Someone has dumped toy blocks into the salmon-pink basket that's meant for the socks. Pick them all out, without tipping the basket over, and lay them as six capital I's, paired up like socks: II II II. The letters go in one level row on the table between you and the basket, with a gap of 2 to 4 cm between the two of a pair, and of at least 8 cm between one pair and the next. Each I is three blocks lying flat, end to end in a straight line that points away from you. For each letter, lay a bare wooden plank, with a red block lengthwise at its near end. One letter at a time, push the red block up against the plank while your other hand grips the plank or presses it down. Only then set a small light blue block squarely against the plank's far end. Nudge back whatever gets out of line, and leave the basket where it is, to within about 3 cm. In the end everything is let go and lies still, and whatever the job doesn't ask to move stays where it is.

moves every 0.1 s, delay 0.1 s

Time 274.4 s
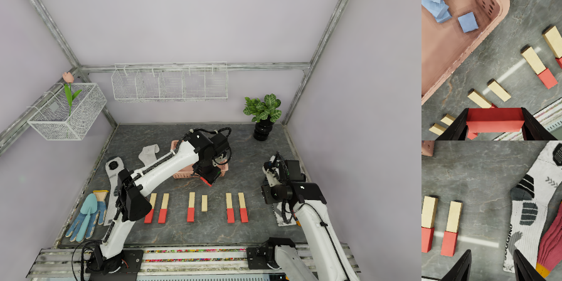C551 R556663319493593537598500518050 L494662325509600501572494430058

R497501498 L505510465499527506490
R497501498 L505513466499527505490
R497500498 L505515467499527504490
R497501498 L502517466498527504490
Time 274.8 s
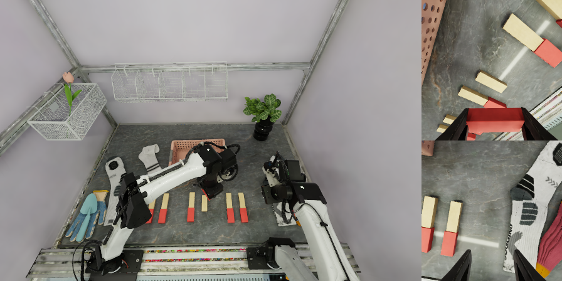C551 R556663319493593537598500518050 L494668314499600497552498414058

R498500499 L501515467499526504490
R498500499 L500513468499526503490
R498500499 L499511469499525502490
R498500499 L500504479499519500490
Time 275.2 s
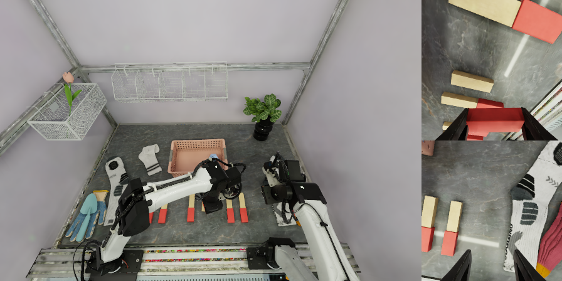C551 R556664319493593537598501518050 L492676303490599495528498404058

R498500499 L500502483499516499490
R498500499 L500501485499515499490
L498500485499513500490
L499500485499512500490
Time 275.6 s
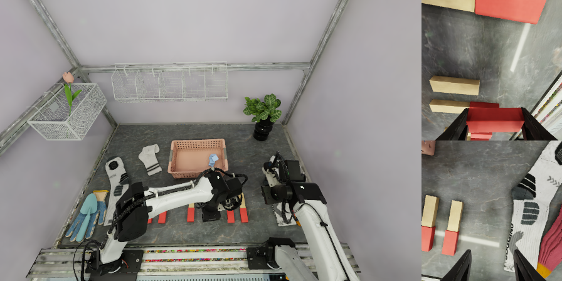C551 R555664318492593537598501519050 L490680298486599496513498401058

L500500488498510500490
L499500490498509500490
L499499491498508500490
L499500492498506500490
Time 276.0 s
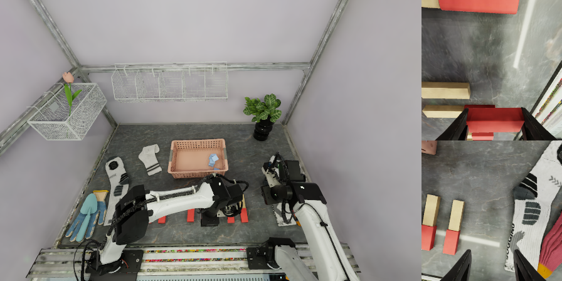C551 R555664318491593536598502519050 L489682295484599497504498400058

L500501494498504500490
L501502496498503501490
L500501497498502501490
L500501497
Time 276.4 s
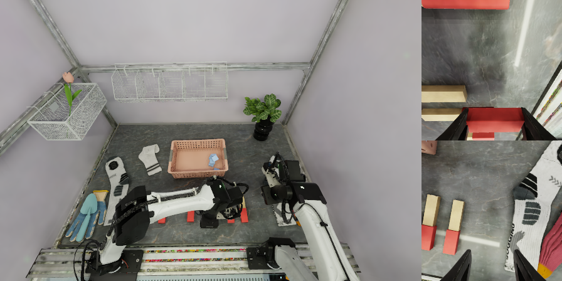C551 R555664318491593536598502519050 L489683294483599497501497400058

L500501496498502501490
L500501496497502501490
L500501496497502501490
L500501496497501501490
L500501496497501501490
L500501496497501501490
L500501496497501501490
L500501496497501501490
L500501496497501501490
L500501496
L500501497
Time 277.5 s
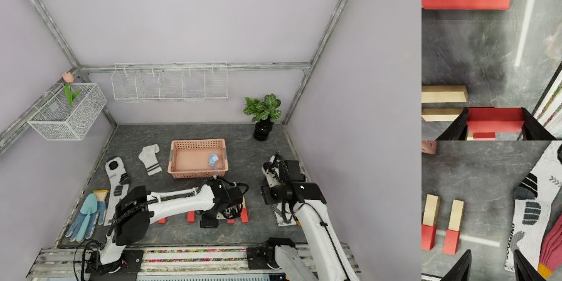C551 R555664318491593536598502519050 L489683295483599498500498400058

L500501497
L500501497
L500501498
L500501498
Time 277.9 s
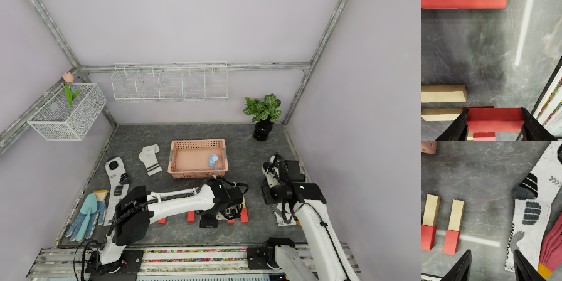C551 R555664318491593536598502519050 L488683294483599497500497400058

L501501498
L501502498
L501502498
L501502498
L501502498
L500509497500499500490
L500514497500498499490
L499519496
L500518497501497498490
L503512498501497497490
L504509499501497497490
